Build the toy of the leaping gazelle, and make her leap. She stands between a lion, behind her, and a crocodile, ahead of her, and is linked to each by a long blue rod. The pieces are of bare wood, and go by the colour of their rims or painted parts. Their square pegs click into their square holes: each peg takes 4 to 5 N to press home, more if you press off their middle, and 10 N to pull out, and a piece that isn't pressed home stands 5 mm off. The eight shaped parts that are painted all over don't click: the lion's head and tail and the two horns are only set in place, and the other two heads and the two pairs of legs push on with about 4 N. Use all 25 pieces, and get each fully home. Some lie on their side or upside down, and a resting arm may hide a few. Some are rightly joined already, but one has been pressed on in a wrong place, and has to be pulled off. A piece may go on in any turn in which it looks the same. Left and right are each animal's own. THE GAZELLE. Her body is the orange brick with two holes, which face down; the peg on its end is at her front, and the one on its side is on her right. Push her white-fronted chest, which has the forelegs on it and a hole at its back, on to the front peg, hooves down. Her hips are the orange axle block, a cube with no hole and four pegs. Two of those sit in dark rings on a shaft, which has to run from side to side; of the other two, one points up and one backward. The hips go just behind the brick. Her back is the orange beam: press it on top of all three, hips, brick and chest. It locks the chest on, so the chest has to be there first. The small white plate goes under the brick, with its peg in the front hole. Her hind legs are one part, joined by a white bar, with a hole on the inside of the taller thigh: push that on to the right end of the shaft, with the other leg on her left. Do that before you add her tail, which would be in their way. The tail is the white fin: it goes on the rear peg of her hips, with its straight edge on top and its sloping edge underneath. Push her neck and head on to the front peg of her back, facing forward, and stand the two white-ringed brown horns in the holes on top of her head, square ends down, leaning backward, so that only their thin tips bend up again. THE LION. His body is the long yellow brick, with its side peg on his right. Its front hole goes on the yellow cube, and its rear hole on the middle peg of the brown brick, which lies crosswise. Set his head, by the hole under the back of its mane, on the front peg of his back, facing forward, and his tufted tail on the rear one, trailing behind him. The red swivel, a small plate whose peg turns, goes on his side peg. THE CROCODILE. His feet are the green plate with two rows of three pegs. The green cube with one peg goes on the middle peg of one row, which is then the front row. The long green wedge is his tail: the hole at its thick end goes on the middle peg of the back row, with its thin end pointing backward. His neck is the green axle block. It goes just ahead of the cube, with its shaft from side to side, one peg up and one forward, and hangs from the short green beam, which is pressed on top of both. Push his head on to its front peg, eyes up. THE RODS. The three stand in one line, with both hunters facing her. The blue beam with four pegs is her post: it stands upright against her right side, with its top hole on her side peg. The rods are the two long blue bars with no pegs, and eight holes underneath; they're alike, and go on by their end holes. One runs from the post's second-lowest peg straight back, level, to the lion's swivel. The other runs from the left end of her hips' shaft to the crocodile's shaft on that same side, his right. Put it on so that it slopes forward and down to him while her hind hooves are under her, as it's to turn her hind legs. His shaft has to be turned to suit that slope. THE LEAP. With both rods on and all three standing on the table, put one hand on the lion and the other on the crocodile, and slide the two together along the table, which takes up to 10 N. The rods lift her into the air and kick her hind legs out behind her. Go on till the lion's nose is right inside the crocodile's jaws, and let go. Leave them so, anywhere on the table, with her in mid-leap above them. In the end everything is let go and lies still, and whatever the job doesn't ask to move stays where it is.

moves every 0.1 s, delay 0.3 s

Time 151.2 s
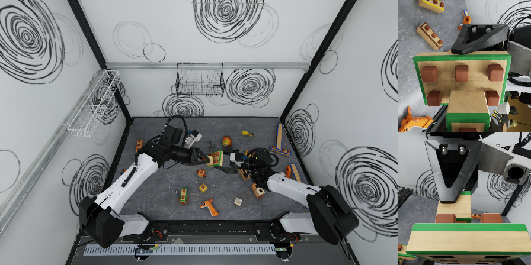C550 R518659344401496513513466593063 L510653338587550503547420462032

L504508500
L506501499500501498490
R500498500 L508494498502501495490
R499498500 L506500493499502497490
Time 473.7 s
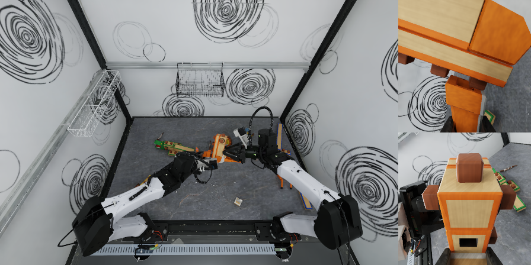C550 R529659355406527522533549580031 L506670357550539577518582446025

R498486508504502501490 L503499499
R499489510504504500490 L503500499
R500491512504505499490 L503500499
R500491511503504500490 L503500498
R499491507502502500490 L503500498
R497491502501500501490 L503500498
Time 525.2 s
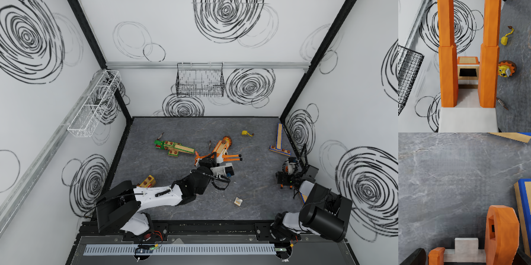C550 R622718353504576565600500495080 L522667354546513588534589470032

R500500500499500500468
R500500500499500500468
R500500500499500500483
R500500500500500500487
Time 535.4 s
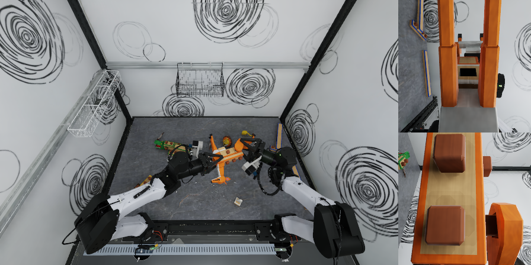C550 R546651360412491546506400493062 L525653341593506536509401491032

R498500492502495501490
R499499495501497501490
R500499498500499501490
R502500502499501501490
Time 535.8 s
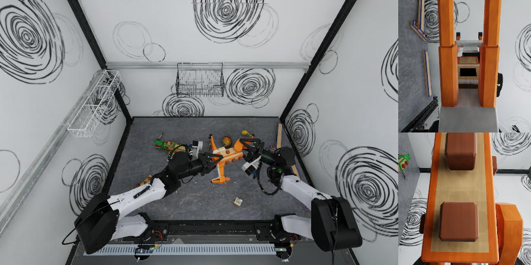C550 R545652360411490544507401491062 L525653341593506536510401491032

R504501505498503501490
R505501507498504502490
R506501507497504502490
R504501504498503501490
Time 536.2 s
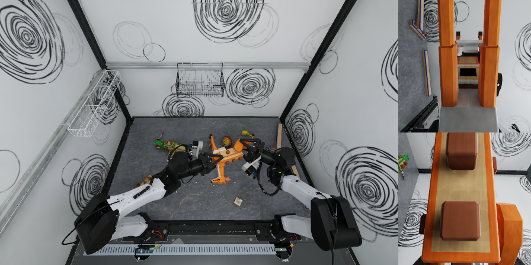C550 R545652360410489543507401490062 L525653341593506536509401491032

R503501501499501501490
R502501500
R502500500
R502501500
R502500500
R502500500
R502500500
R502500500
R502500501
R502499501
R502499501
R502499501
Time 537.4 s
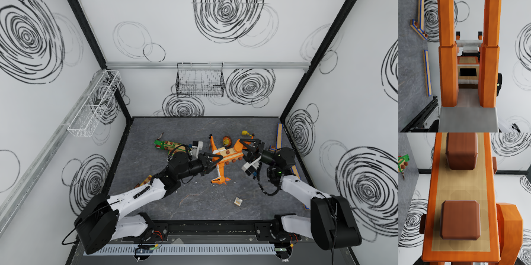C550 R545652360410489543508401491062 L525653341593506536510401491032

R502499501
R502499501
R502499501
R502499501
R502499501
R502499501
R502499501
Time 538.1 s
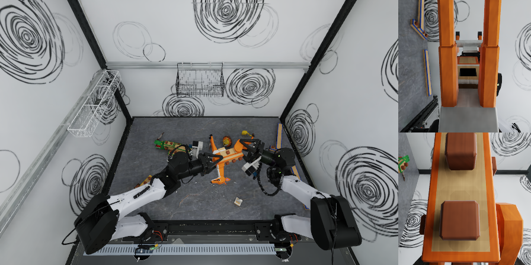C550 R545652360410489543508401491062 L525653341593506535510401491032

R502499501
R501499502
R501499502
R501499502
R501499502
R501499502
R501499502
R501499502
R499510502497501498490 L500477499507500494490
R497521502495501497490 L500455496514501488490
R498530502491501495490 L497430491522502481490
R499540502487500493490 L494405485529503475490
R498550500481499493490 L488382476537504469490
R497560498475498493490 L482361468544504463490
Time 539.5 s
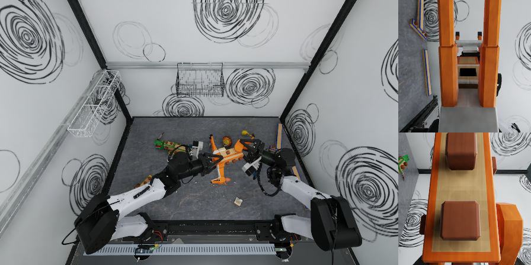C550 R546652359411489543508401491062 L525653341593506535509401491032

R496561498475498494490 L481363469543504463490
R495561498476497495490 L481365470542503464490
R494559498478497495490 L481366471542503464490
R494556498480496495490 L481366471542503464490
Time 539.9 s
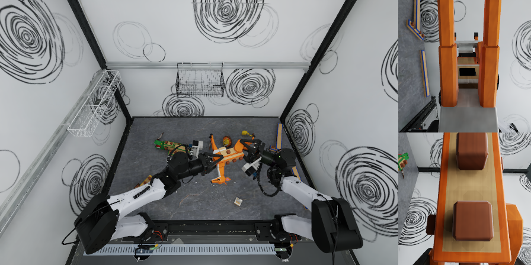C550 R546652359411489545508401491062 L525652341594504535508401489032

R496555499481497493490 L480365471542503464490
R497554499481497492490 L480365471541503464490
R497555498480497491490 L481366470541503464490
R498556499478497490490 L481366470541503464490
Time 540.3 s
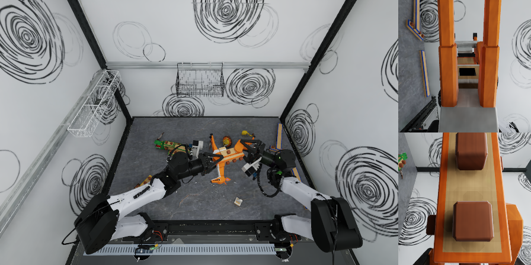C550 R546652359411487545509401490062 L525652341594504535508401489032

R497559499476497491490 L480366471541503464490
R496560499475497493490 L480365471541503464490
R495560498477496494490 L481366471541503464490
R494558497478496495490 L481367471541503464490
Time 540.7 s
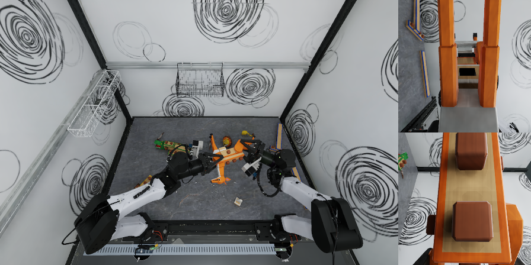C550 R546652359411489545508401491062 L525651341594503535508401489032

R496539499487497496490 L489409484527502476490
R498520501495499497490 L497452497513500487490
R498509501499499498490 L498481501505499495490
R499501502502500499490 L500509503496499502490
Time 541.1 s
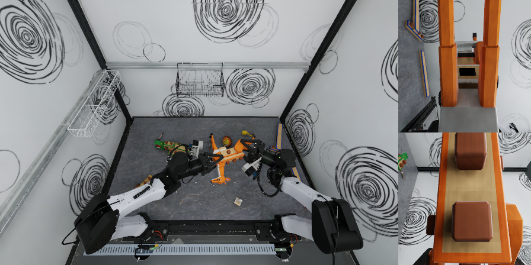C550 R546652359412488545509401490062 L525651341594503535508401488032

R499503502 L500508502497499502490
R498504502 L500507502497499502490
R498504502 L500507502497499502490
R498504502 L500507502497499502490
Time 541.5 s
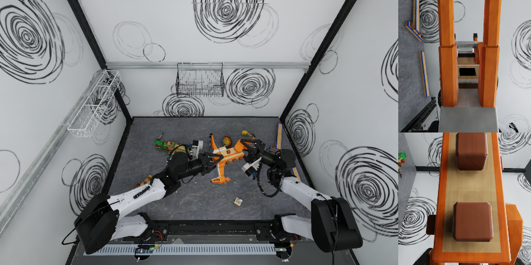C550 R546652359412488545509401489062 L525651341593503535508401489032

R498504502 L500506502497499502490
R499504502 L500506502497499502490
R499503502 L500506501
R499502501 L501505501
R499502501 L501505501
R499502501 L501505501
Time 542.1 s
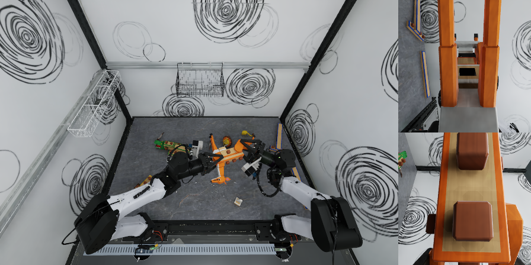C550 R546652359412488545508401489062 L525652341593504536508401489032

R499501501 L501505501
R499501501 L501504501
R499501501 L501505501
L501504501
R499501501 L501504501
L501504501
L501504501
L501504501
L501503500
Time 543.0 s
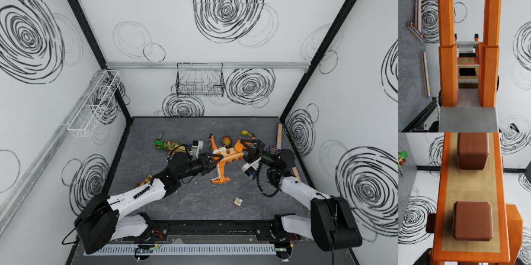C550 R546653360412488545508401489062 L525652341593504536509401490032

L501503500
L501502500
L501502500
L501502500
L501502500
L501502500
L501502500499501500534
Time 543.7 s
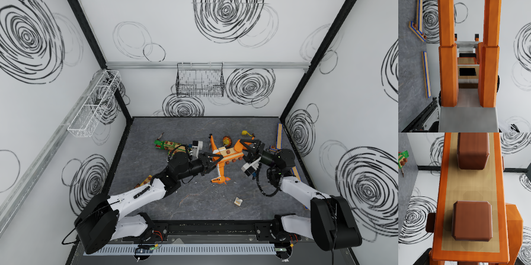C550 R546653360412489545507401489062 L525652341593505536509401490032

L501502500499501500534
L501502500499501501523
R499497498 L501504500
R499497498 L501504500
R499497498 L501504500
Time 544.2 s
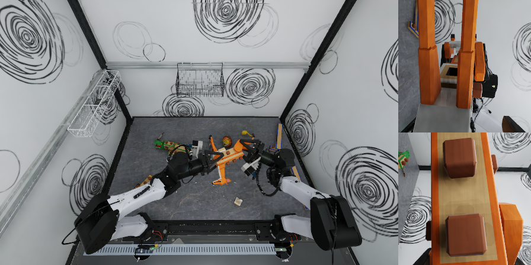C550 R546654360412489546507401490062 L525652341593504537508401490065

R499497498 L491507493498502502500
R498497497501498500490 L480510486496503504500
R499498500500500500490 L465511486495498504500
R500499502500501500490 L456515488493494505500
R497503511496506500490 L456514498491484505500
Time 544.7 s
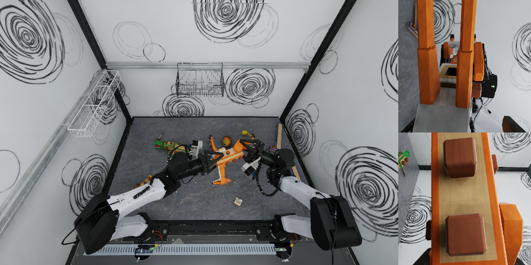C550 R546654360412489546507401490062 L524651341593504537508401490065

R493507519493511500490 L457512507489475505500
R488507520492511499490 L462512510490472503500
R485506518492510498490 L464514512492472502500
R490502511495506499490 L479524511493480502500
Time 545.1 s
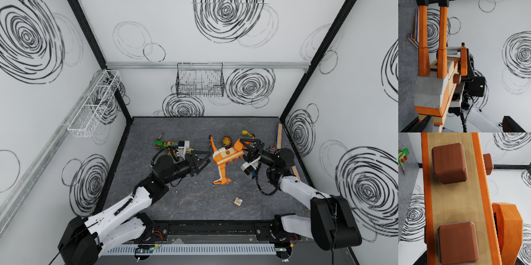C550 R546654362413490548507401491062 L511645339588500547506401488065

R494500505498502500490 L490535511493487503500
R498501501 L502544513491493505500
R498500499 L509539511492498506500
R498498498 L509529507494500505500
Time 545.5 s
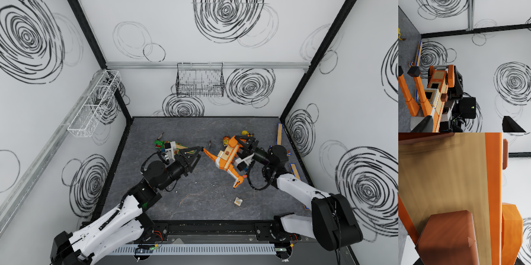C550 R542655366417494556506400497062 L501641342573496568503400491065

R498497498 L506522502496501504500
R498497498 L503515498497501502500
R498497498 L502515498497501503500
R498497498 L502517497497502503500
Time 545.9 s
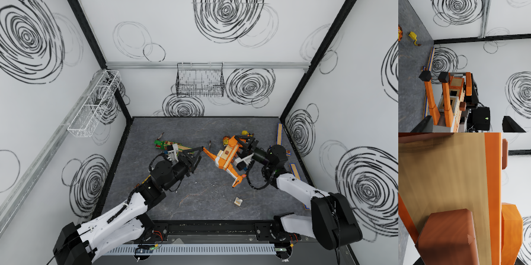C550 R542655367417494556506400498062 L503648346571502571507400496065

R498497498 L502517497496502503500
R498497498 L503518497496502503500
R498497498 L503518497496502504500
R498497498 L502518497496502504500
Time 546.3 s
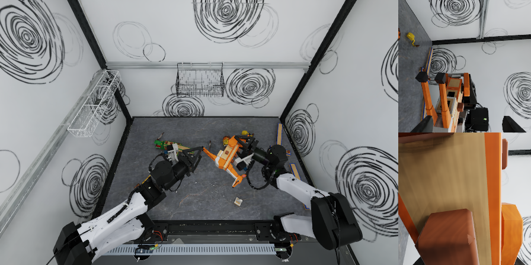C550 R541655366417494556506400498062 L502647346570501571506400495065

R499498499 L502518497496502504500
R499498499 L503518497496502504500
R500498499 L503518497496502504500
L502518497496502504500
L502518497497502504500
L503518497496502504500
L503518497496502504500
L502518497496502504500
L503518497497502504500
L503518497496502504500
L503518497496502504500
L502518497496502504500
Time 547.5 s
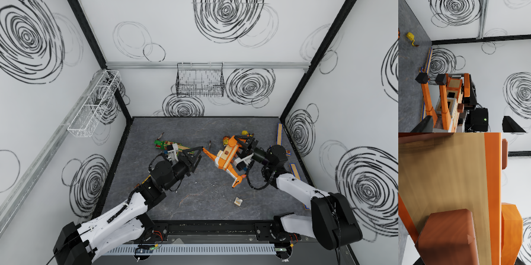C550 R541655366417494555506400497062 L502647346570501571506400495065

L502518497496502504500
L503518497496502504500
L503518497496502504500
L503518497496502504500
L503518497496502504500
L503518497496502504500
L502518498496502504500
L502516498497502504500
L501512499498501503500
L501509499
L501508499
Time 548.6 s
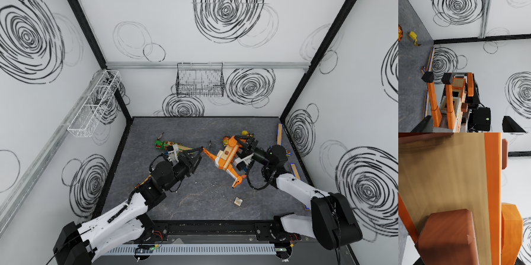C550 R541655366417493555506400497062 L503649346571503571508400497065

L501507499
L501506499
L501506499
L501505499
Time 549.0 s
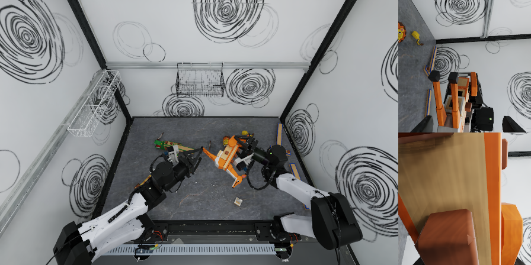C550 R541655366417493555506400497062 L503650345571504571508400497065

L501505499
L501505499
L499488502507490498500
L497472505515478494500
L499467497518472490500
L496467492516468487500
L492476481510469485500
L488482475505469484500
L492495476500474485500
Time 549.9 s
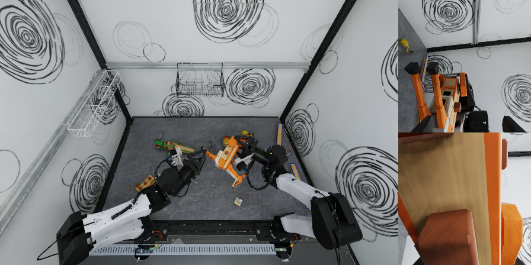C550 R541655366417493555506400497062 L509645341561491579504401486065

L498507480497478486500
L504523492496482490500
L510532499496485492500
L513538503497488498500
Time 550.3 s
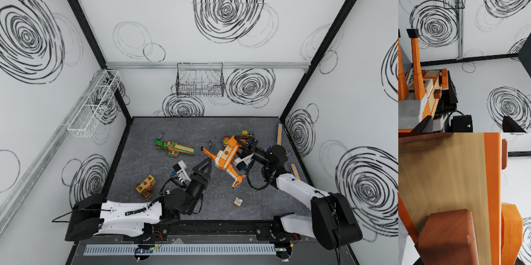C550 R541655366417493555506400497062 L513643330543482588494402483065

L516540502497491502500
L510523501498495501500
L504506501500497499500
L500494501500498497500
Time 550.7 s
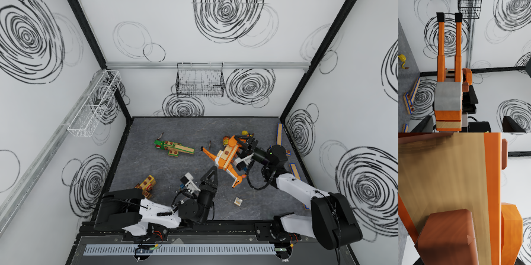C550 R541655366417493555506400497062 L518656329533485593497401486065

L501495501
L503497501
L504497501
L504497501
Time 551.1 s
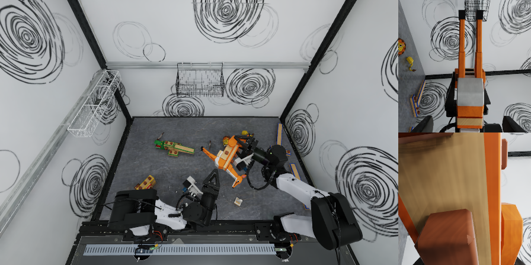C550 R541655366417493555506400497062 L518660329530486595497401487065

L504498500
L504498501
L504498500
L504498500
L504498500
L504498501
L504498500
L504499500
L503500500
L503500500
L503500500
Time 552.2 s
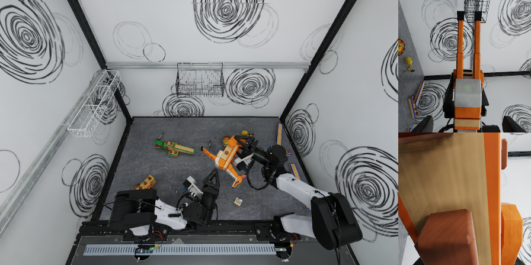C550 R541655366417493555506400497062 L518660330529486595496401487065

L503500500
L503500500
L503500500
L503501500
L502502500
L502502500
L502502500
L502500506
L502498512
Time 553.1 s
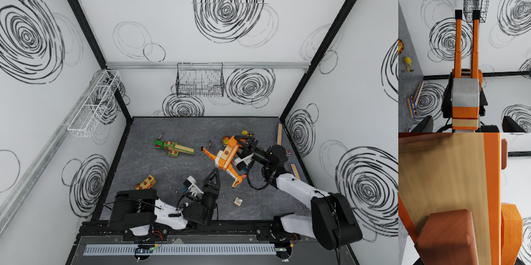C550 R541655366417493555506400497062 L519659330529486595496401487065

L505498519500500502500
L506497524
L508496525
L509498525
L510499525
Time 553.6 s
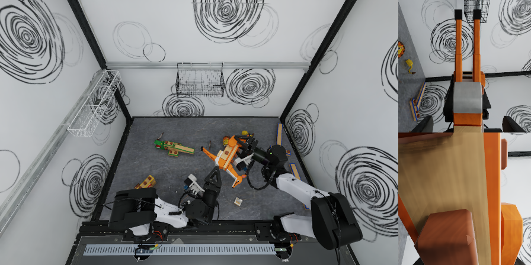C550 R541655366417493555506400497062 L520659334528487595499401487065

L511501524499503501500
L510503517499503502500
L509504515499503501500
L507504514
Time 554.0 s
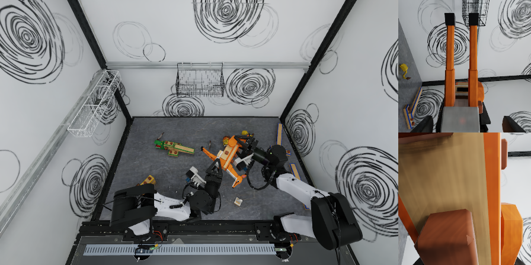C550 R541655366417493555506400497062 L522656341527486595498401486065

L506503515
L505502513
L505502512
L505503512
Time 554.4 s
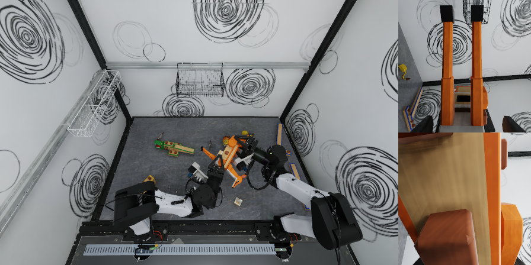C550 R541655366417493555506400497062 L523656345528487595499401487065

L504502513
L504502512
L503502509
L503503506
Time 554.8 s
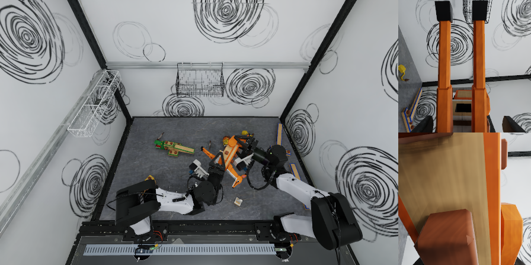C550 R541655366417493555506400497062 L524656347528487595499401487065

L502503505
L501503505
L500502505
L500502505
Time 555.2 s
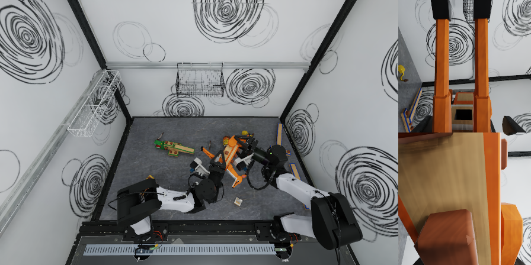C550 R541655366417493555506400497062 L525656349529487595499401487065

L500502504
L500502504
L500502504
L500502504
L500502504
L500502504
L500501503
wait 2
L501500500500500500460
